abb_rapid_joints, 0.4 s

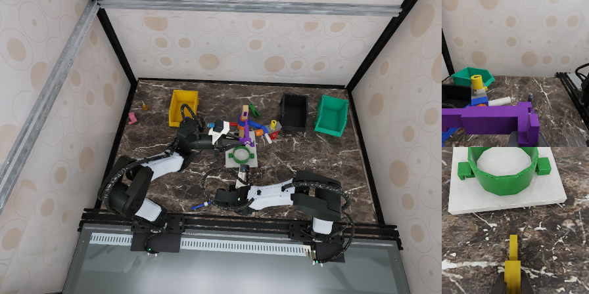R joints 80 107 53 -29 45 78, 177 -18 29, 71 -5 -70, -5 -100 2, 11. L joints -29 85 36 47 58 2, 257 9 243, 7 -100 -2, -100 -7 1, 14. Camera -156 48 978, 46 3 -89, 5 -100 0
T_ROB_R: MoveAbsJ [79.8,107.0,53.2,-29.2,45.2,78.5], vmax, fine, tool0;
T_ROB_R: g_MoveTo 11.4;
T_ROB_L: MoveAbsJ [-28.9,84.5,35.6,46.5,58.5,1.5], vmax, fine, tool0;
T_ROB_L: g_MoveTo 13.6;

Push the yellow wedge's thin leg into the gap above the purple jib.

T_ROB_R: MoveAbsJ [80.3,94.0,53.0,-38.5,44.9,81.7], vmax, fine, tool0;
T_ROB_R: g_MoveTo 0.0;
T_ROB_L: MoveAbsJ [-27.6,86.7,37.9,46.2,59.9,2.1], vmax, fine, tool0;
T_ROB_L: g_MoveTo 0.0;
